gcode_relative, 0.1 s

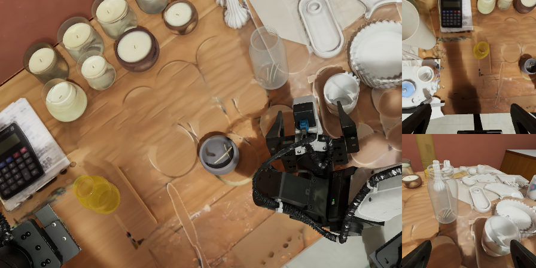R 270 -180 109, 80 -54 -25, -53 -84 10, 94. L 284 257 316, 46 -2 -89, -4 -100 0, 93. Camera 6 10 919, 40 -3 -92, -55 -80 -22

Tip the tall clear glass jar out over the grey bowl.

T1 G91 G1 X11.4 Y2.5 Z-4.1 A-0.1 B-0.2 C-0.7 S94.0
T2 G91 G1 X0.0 Y0.0 Z0.0 A0.0 B0.0 C0.0 S94.0
